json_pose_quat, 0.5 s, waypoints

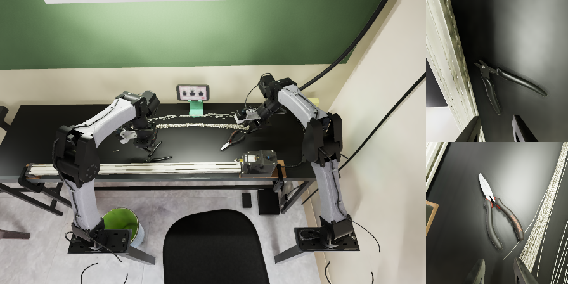R 427 -151 68, -13 52 -85, 95 31 5, 33. L 336 242 75, -12 -5 -99, 99 -6 -12, 37. Camera -141 -15 909, 51 1 -86, -1 -100 -2
{"right": {"position": [0.427, -0.151, 0.068], "rotation": [0.210, -0.561, -0.780, -0.180], "gripper": 0.033}, "left": {"position": [0.336, 0.242, 0.075], "rotation": [0.024, -0.725, -0.685, 0.060], "gripper": 0.037}}

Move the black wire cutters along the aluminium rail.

{"right": {"position": [0.413, -0.138, 0.057], "rotation": [0.251, -0.526, -0.797, -0.157], "gripper": 0.032}, "left": {"position": [0.329, 0.232, 0.063], "rotation": [0.038, -0.700, -0.707, 0.091], "gripper": 0.036}}
